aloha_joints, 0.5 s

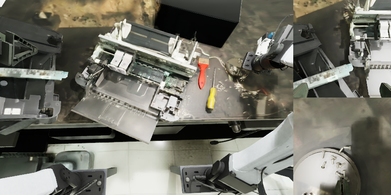R joints -30 114 75 -19 -4 -8, 423 -459 40, 48 -20 -85, -36 -93 1, 4. L joints 28 87 91 -68 30 45, 343 313 263, 57 -27 -77, -42 -91 1, 92. Camera 59 0 553, 40 -3 -92, -3 -100 2
[0.481, 1.523, 1.595, -1.187, 0.528, 0.783, 1.00, -0.523, 1.996, 1.305, -0.333, -0.074, -0.137, 0.04]

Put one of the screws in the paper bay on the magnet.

[0.481, 1.523, 1.595, -1.187, 0.528, 0.783, 1.00, -0.524, 1.998, 1.297, -0.332, -0.082, -0.140, 0.00]
